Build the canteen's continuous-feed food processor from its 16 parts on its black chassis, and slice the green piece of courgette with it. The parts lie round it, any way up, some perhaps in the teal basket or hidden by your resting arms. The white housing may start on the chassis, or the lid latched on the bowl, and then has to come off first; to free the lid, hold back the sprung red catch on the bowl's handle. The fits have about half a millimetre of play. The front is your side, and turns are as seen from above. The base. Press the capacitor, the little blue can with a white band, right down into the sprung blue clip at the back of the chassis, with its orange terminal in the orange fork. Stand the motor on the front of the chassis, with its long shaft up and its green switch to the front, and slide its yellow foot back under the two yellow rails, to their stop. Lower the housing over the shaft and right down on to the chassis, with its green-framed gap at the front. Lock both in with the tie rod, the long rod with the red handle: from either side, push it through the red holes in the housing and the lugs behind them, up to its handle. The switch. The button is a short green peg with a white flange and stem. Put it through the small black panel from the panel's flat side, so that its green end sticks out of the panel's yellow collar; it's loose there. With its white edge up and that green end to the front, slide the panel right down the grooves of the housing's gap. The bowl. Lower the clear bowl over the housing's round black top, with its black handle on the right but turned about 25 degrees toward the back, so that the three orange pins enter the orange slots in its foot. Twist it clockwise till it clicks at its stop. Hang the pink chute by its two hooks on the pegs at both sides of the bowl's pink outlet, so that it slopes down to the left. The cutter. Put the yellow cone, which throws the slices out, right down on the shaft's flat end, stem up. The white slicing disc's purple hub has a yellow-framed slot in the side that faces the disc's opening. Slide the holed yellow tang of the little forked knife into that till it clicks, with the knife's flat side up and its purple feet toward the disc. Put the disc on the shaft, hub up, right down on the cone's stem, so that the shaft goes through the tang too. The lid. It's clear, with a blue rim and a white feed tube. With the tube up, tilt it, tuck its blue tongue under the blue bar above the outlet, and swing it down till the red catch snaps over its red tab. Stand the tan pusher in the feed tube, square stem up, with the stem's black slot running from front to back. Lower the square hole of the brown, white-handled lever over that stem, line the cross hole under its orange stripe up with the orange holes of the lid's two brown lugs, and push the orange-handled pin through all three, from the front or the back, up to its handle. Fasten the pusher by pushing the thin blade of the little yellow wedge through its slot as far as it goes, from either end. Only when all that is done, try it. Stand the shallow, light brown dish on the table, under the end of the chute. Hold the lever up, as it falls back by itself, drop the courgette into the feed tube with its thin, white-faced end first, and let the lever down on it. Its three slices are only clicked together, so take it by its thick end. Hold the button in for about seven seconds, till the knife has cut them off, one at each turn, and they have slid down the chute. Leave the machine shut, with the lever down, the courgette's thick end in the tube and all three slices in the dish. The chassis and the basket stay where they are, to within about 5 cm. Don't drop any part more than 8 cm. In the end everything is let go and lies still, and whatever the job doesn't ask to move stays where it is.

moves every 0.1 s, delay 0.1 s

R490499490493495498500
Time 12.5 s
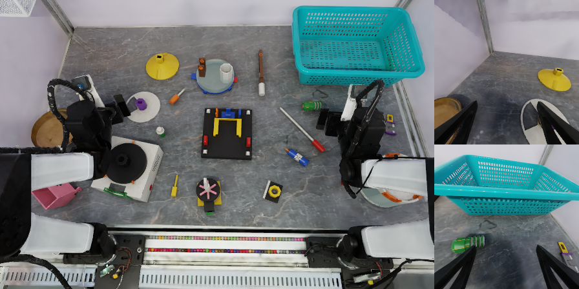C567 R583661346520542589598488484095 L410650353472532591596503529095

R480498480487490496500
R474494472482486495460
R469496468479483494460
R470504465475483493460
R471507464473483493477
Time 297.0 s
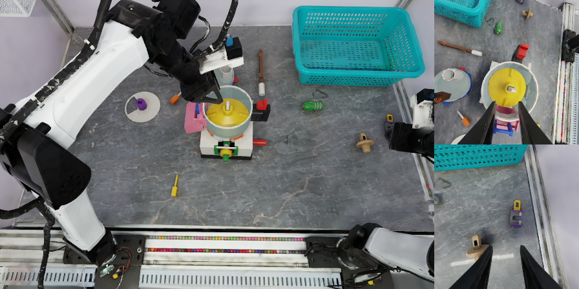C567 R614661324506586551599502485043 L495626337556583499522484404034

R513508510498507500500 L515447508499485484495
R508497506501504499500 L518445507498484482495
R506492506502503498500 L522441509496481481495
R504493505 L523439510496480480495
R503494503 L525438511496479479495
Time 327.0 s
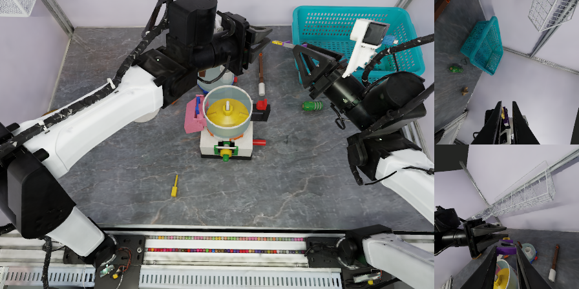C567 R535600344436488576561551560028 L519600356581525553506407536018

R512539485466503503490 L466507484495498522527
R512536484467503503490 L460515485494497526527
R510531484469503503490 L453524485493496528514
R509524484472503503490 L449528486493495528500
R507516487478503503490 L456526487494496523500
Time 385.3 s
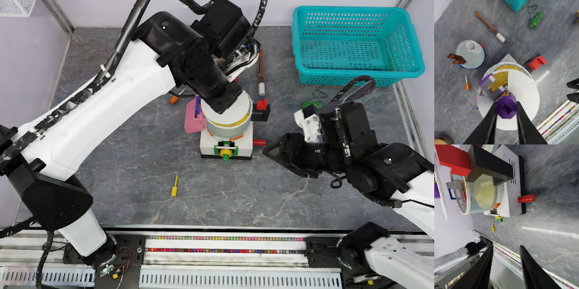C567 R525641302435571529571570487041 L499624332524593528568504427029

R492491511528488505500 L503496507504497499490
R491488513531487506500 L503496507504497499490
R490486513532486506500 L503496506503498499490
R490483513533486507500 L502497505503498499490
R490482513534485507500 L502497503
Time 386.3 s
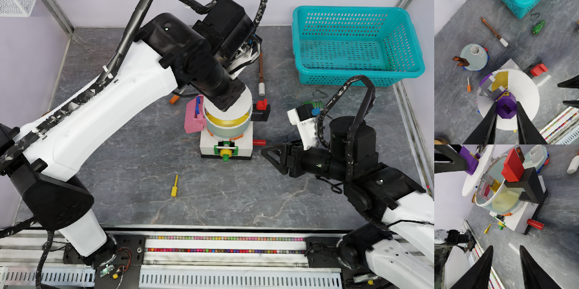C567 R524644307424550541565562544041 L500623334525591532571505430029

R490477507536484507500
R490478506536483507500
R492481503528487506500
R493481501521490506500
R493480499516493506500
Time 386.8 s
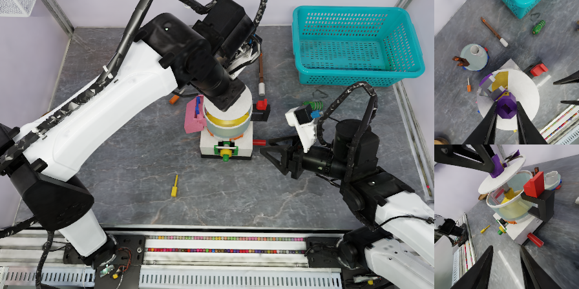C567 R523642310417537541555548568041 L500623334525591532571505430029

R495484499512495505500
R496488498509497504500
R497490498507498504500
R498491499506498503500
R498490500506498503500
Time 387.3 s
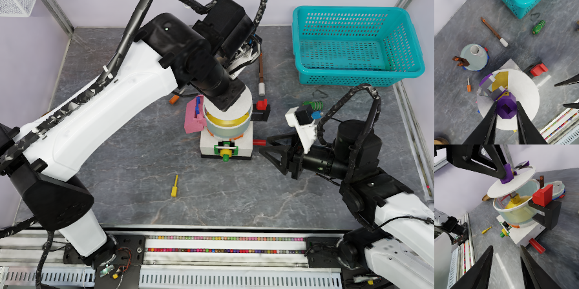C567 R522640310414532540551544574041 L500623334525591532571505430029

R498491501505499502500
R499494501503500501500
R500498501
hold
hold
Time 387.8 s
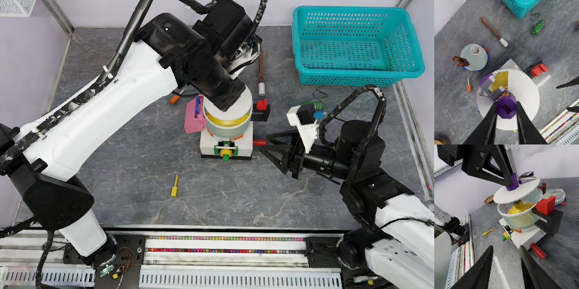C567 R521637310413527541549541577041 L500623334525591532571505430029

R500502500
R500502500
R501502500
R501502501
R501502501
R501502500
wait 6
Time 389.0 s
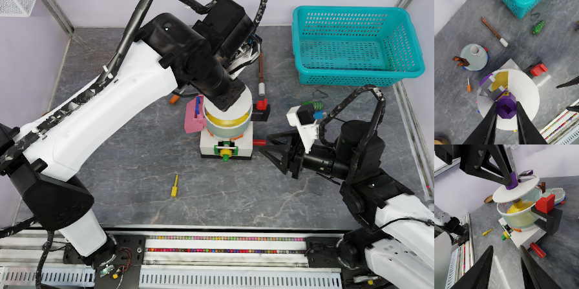C567 R521638310413528541549542576041 L500623334525591532571505430029

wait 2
L500503499
L500506499
L500506499
L501505499
L502504499500501498490
L502503499
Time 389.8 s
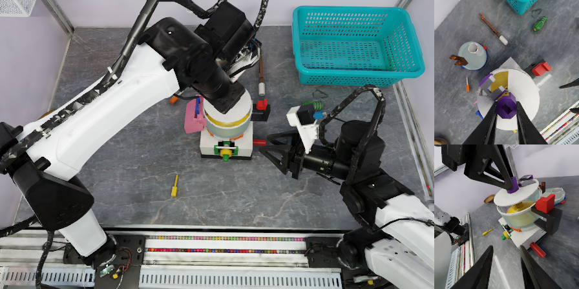C567 R521638310413528541549542576041 L500625334524592531571505430029

L501500498
L501496499
L501495499
L500496499
L500496498
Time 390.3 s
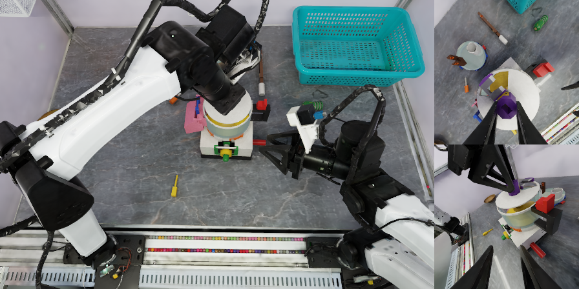C567 R521638310413528541549542576041 L500627334524592531571505430029

L500496498
L500495498
L500494499
L500496500
hold
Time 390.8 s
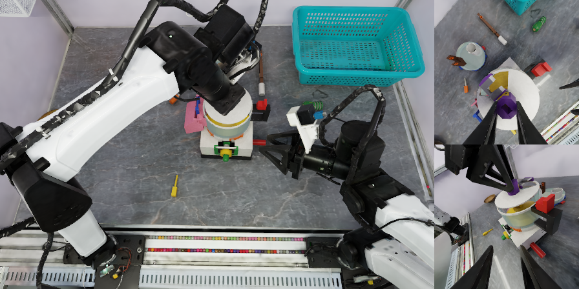C567 R521638310413528541549542576041 L500626334525592531571504429029

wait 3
L498501502
L496501503500499499490
L497503502
L498506502
L498506502
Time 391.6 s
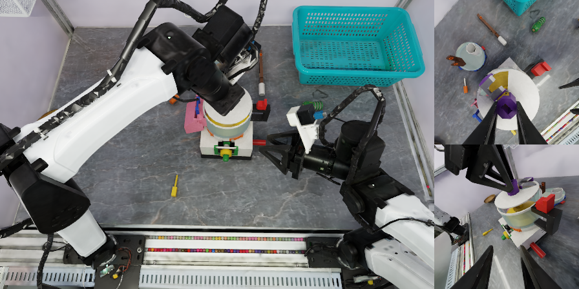C567 R521638310413528541549542576041 L500626334526591531571504429029

L499506502
L499507501
L499508501
L499511501
L499513501
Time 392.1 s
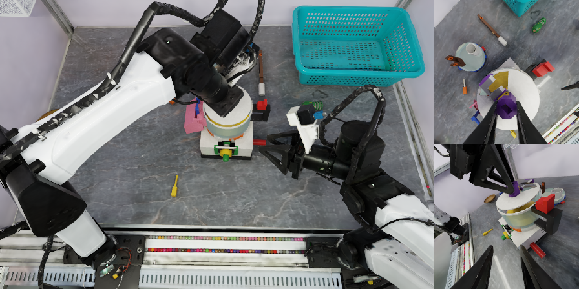C567 R521638310413528541549542576041 L500628334527591532571504429029

L499513501
L499516501498500502490
L500519501497499502490
L500519501497499502490
L499518501497499502490
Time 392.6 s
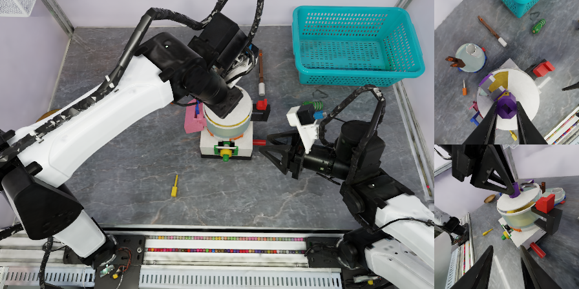C567 R521638310413528541549542576041 L500628334528590533570504429029

L499517501497499502490
L499517501497499503490
L499516501497499503490
L499516501496499503490
L499516501497499503490
L499516501497499503490
L499515501497499502490
L499515500497499502490
L499514500497499502490
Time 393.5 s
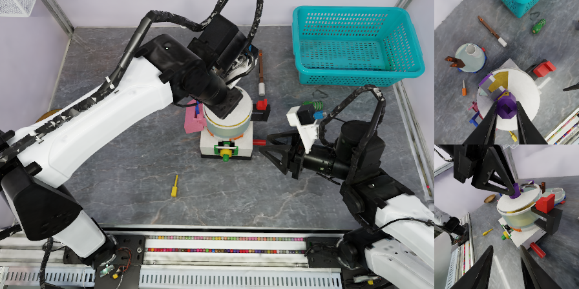C567 R521638310413528541549542576041 L500629334528590534571504429029

L499511499496500503508
L499509498496502503500
L498508498496503503500
L498507497496504503500
L498507497496504503500
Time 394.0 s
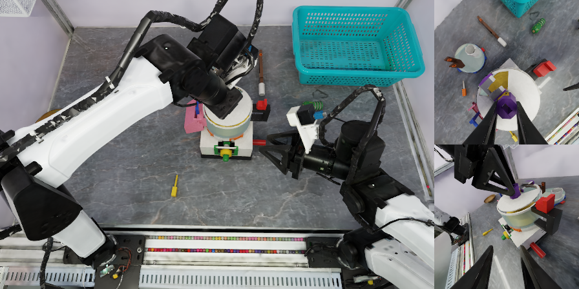C567 R521638310413528541549542576041 L500629334529590533570504428029

L499504497497504503500
L498499497499502502500
L497495498500500501500
L498496498
L499496497
L499496497
L499496497
L498496498
L498496498
L498496498
L498497498
L498497498
L498497498
L498497498
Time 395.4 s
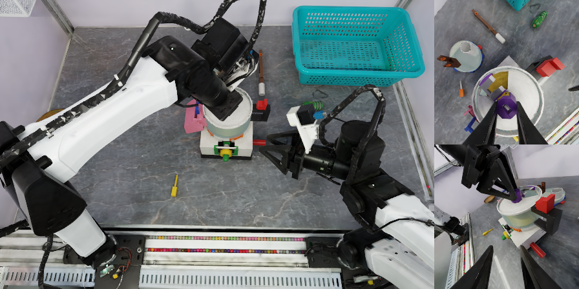C567 R521638310413528541549542576041 L500632334527591530568503427029

L498497499
L499497499
L499497499
L499498499
hold
hold
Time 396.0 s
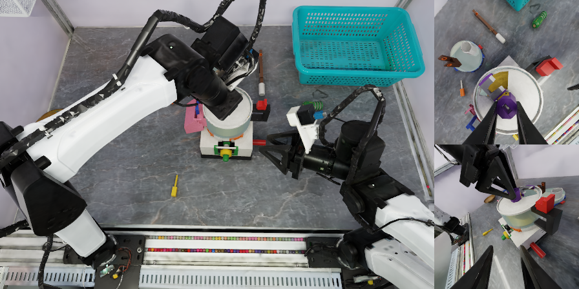C567 R521638310413528541549542576041 L500632334527591530569503427029

hold
L500502499
L502504499
L502506499
L501507499
L501507499
L501507499
L501507499
L501507499
L501507499
L501506499
L501504499
L500504498
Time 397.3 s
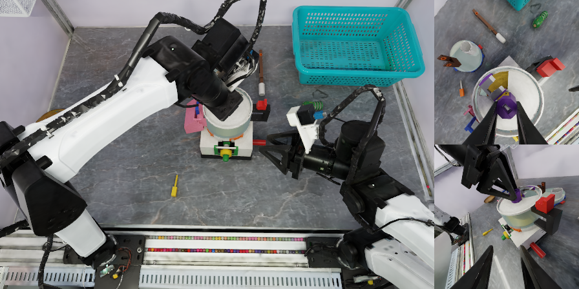C567 R521638310413528541549542576041 L500632334527591530569504428029

L500504498
L500504499
L500504499
L500504499
R509491509500502498500 L500503499499500500514
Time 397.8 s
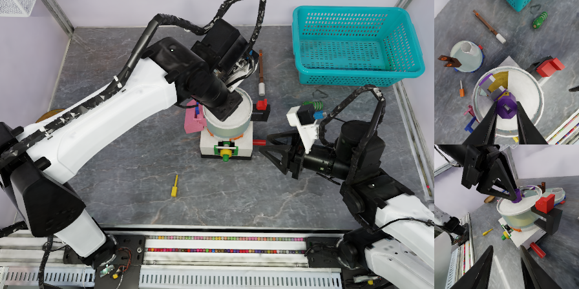C567 R521638310413528541549542576041 L500632334527591531569504428029

R518483517500503495500 L500501500499500500512
R524476522500504494500 L500497502500500499507
R521476524500502492513 L502485503
R517486524497501491513 L501479502502500497500
R515493527494501489507 L499473501503500497500
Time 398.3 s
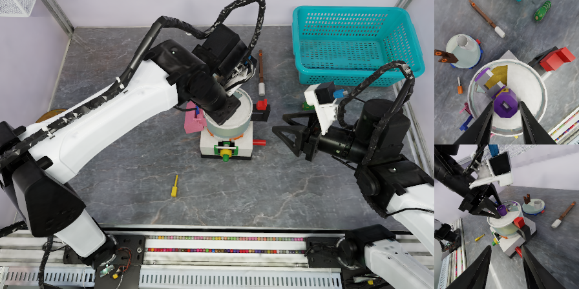C567 R530628320418530550558535574051 L498635332524593528569504427041

R510500517494500492500 L501471503504500496500
R506502519494500492500 L502467504505500495500
R504501525496501491500 L501463502505500495500
R504499537496502490500 L500459501506500495500
R505500529497503492500 L501462502506500494500
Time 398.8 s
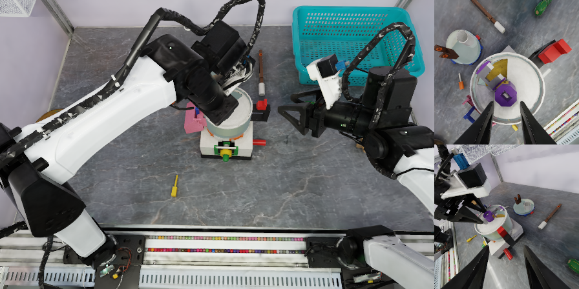C567 R533626331423540549562532571054 L496632330522594526569504427041

R501505528497503491500 L492461498508497491500
R497509530497503490500 L484458494510494488500
R493510540498503489500 L476455491511491485500
R494509528498502491500 L485460498511492486500
R489511525498502491500 L483468503512492486500
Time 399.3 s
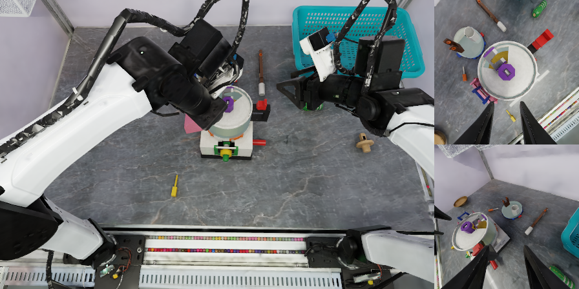C567 R534627346430548552568526568054 L490625324525592529571503430041

R486513527498502491500 L479478503512492486500
R481516535498503489500 L471482498512491486500
R487515526498503491500 L481475503512493487500
R486517523498503491500 L484472505514494485500
R483518524499503491500 L482477505515494486500
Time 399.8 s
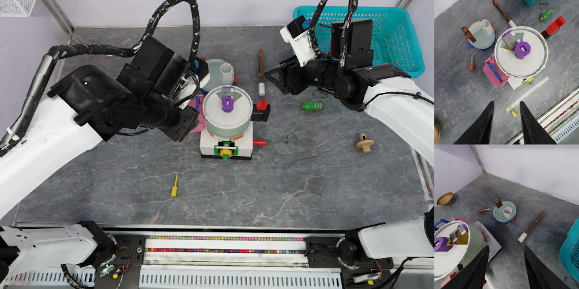C567 R529631357436556553572520566054 L478623320529588538578501438041

R476521530499502490500 L472485501515493486500
R481519521499502492500 L483480504514496488500
R481520520499502493500 L484477506515496487500
R479520520500503492500 L482480507516497488500
R472522526501502492500 L472487503517495488500
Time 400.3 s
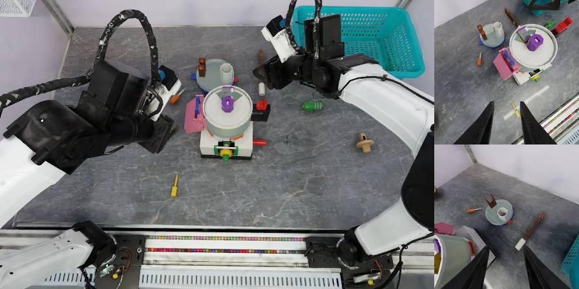C567 R523639365443563553575514565054 L466625316533582547583499445041

R478519519501502494500 L482482505516498490500
R478521516500502494500 L485479505518499490500
R479519516501503494500 L486479507519499490500
R474519518502503494500 L480484505518498491500
R475520514501502494500 L483480506518499492500
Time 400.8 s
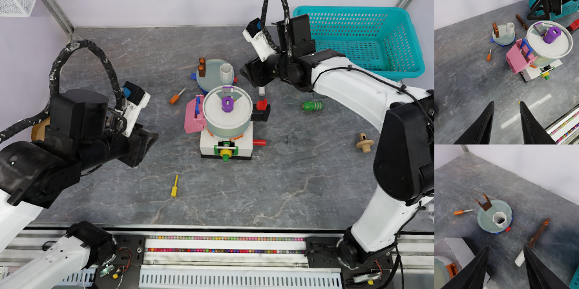C567 R515647373449567554576507564054 L454628313534575557588497452041

R480518510500502495500 L490478508518500493500
R485513510500503497500 L494478508517501494500
R487510508500503498500 L496478508516502495500
R487509506 L496476510516501495500
R487508505500502498500 L497477510516502496500
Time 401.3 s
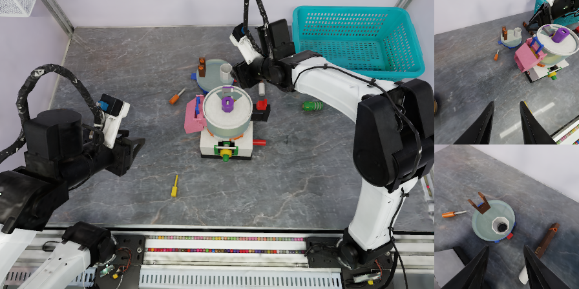C567 R509653376453570554577503564054 L447630311534568565590497457041

R487508504 L498477509515502496500
R487508505 L498476509515502497500
R488509504500501498500 L498476509515501497500
R489508503 L499476510514502497500
R491505502 L501476510513502498500
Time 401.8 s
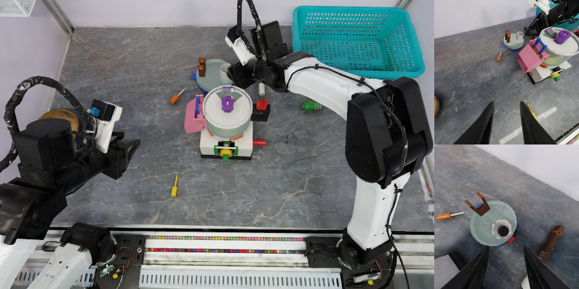C567 R507656377455570555577501563054 L444631311534564569591497458041

R492503502 L503474511512502498500
R493502502 L504474510512503498500
R493503502 L503475510511502498500
R493504501 L503475510511502498500
R494503500 L503477509510502499500
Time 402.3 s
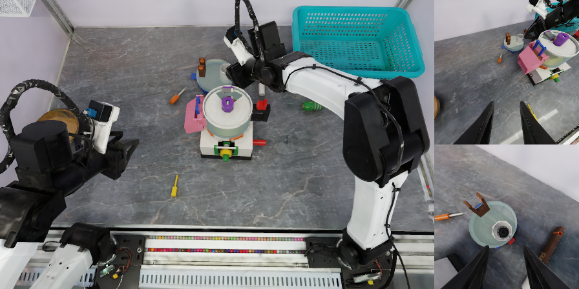C567 R506656377455571555578500563054 L444630311535561571590497458041

R496502500 L502480508508501499500
L501484506506501499500
L500487504505500499500
L500491502503500500500
L500496500
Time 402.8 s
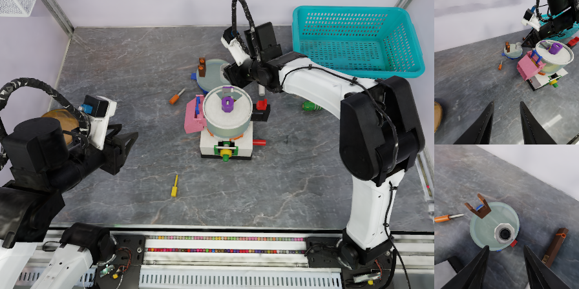C567 R505657377455571555578500563054 L445625313537556575590499456041

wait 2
L500503499
L500503499
L499503499
L499503499
L499503499
L499503499
L499503499
L499503499
L499503499
L499502499
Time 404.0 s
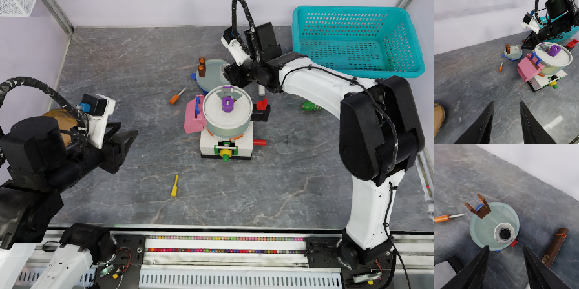C567 R505657377456571555578500563054 L445624314537555575590500456041

L499502500
hold
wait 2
R495507504
R490512507
R488514508
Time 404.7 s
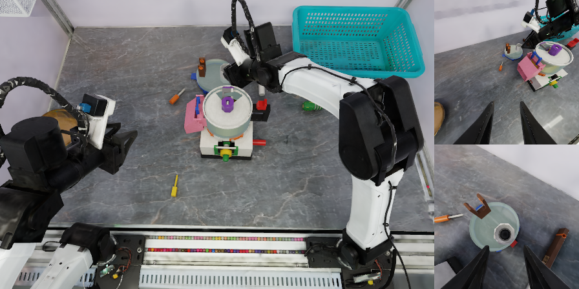C567 R504658378456571555578500563054 L444624314537555575590500456041

R488512507
R488506507
R489501508503500501500
R491498506503500501500
R492499505
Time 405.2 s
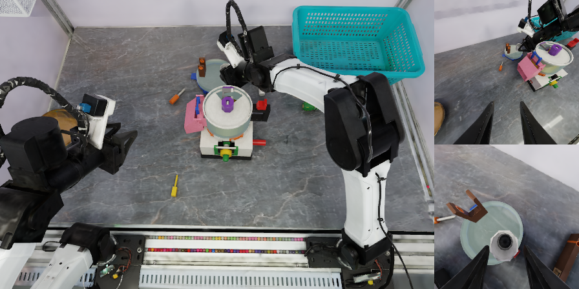C567 R502663381456572554578501563054 L444624314537555575590500456041

R492500505
R491502506
R491503506
R492502504
R493499502
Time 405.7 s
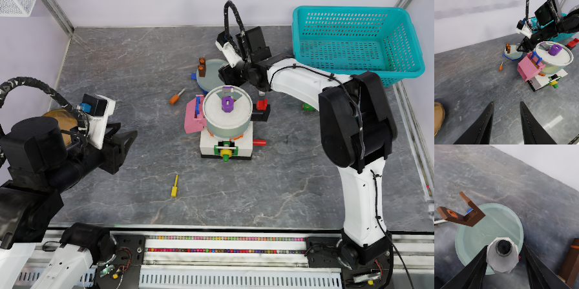C567 R501665383456572554578500563054 L444624314537555575590500456041

R494497501
R494497501
R495497501
R495497500
R497498500
hold
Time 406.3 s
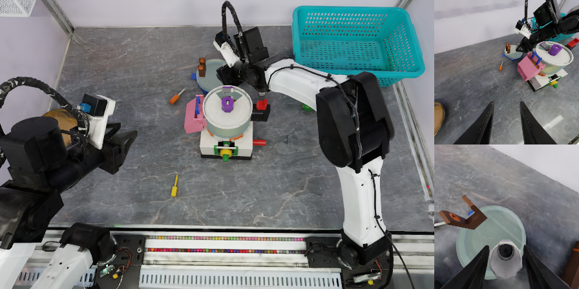C567 R499665383456571555578500563054 L444624314537555575590500456041

hold
hold
R501500500500500500460
R501500500500500500460
R501500500500500500464
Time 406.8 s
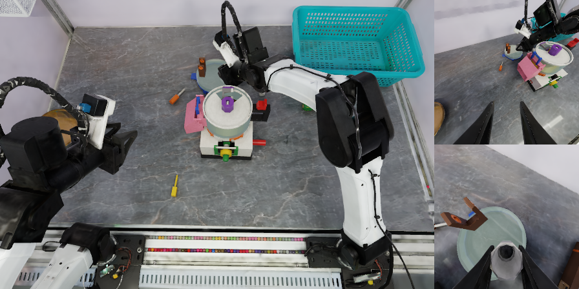C567 R499665383456571555578500563038 L444624314537555575590500456041

R501500500500500500463
R501500500500500500464
R501490500
R501480500
R501470500
R501461500
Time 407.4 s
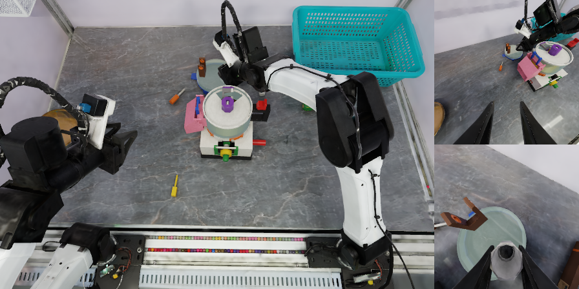C567 R499665383456572554578500563038 L444624314537555575590500456041

R500463500
R499466501503500502490
R500469501504500502490
R499468502504500502490
R498467503505500503490
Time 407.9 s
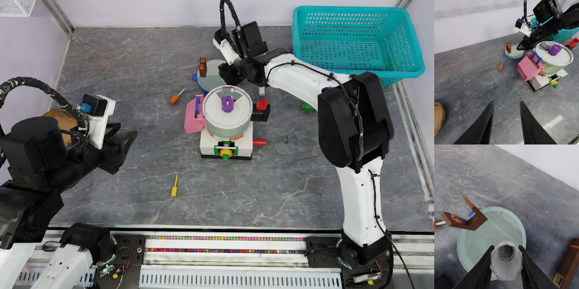C567 R500664382458575552578500562038 L444624314537555575590500456041

R497466504505500503490
R497468504506500503490
R497472503505500503490
R498481502504500502490
R498493501
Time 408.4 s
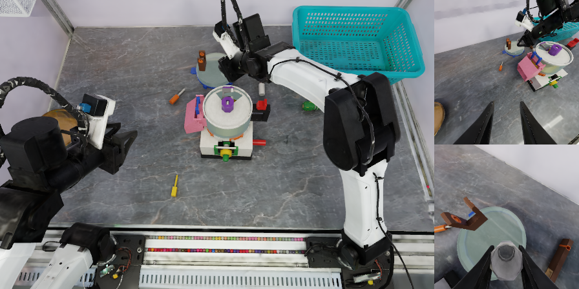C567 R500656383457572555578499562038 L444624314537555575590500456041

R499504500
R499508500
R499508500
R499507500
R499507500
R500507500
R500507500
R500507500
R500507500
R501507500
